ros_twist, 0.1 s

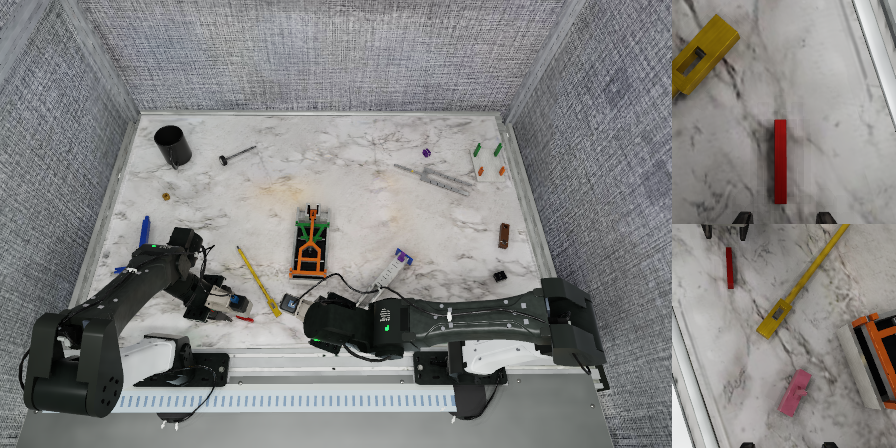R 85 19 126, 39 53 -75, 90 -37 22, 30. L 119 208 34, -14 -48 -86, -96 29 0, 29. Camera -144 -15 923, 48 -2 -87, -1 -100 2

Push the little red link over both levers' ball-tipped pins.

right_twist: {linear: {x: 0.000, y: 0.000, z: 0.000}, angular: {x: 0.00, y: 0.00, z: 0.00}}
right_gripper: {position: 0.029}
left_twist: {linear: {x: 0.002, y: -0.003, z: -0.006}, angular: {x: 0.00, y: 0.00, z: 0.03}}
left_gripper: {position: 0.028}
